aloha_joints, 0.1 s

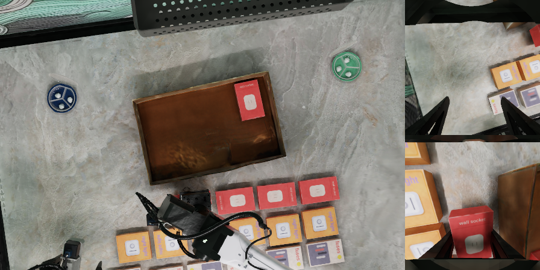R joints 54 126 100 -51 2 -33, 290 79 44, 18 17 -97, 98 -8 17, 58. L joints 27 55 42 -57 19 41, 205 344 117, 44 -15 -89, -31 -95 1, 90. Camera 406 35 1273, 4 -1 -100, -14 -99 0
[0.465, 0.960, 0.734, -0.991, 0.330, 0.714, 0.97, 0.940, 2.198, 1.754, -0.884, 0.043, -0.573, 0.63]

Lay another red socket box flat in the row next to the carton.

[0.465, 0.960, 0.734, -0.991, 0.330, 0.714, 0.98, 0.943, 2.185, 1.747, -0.864, 0.037, -0.574, 0.49]
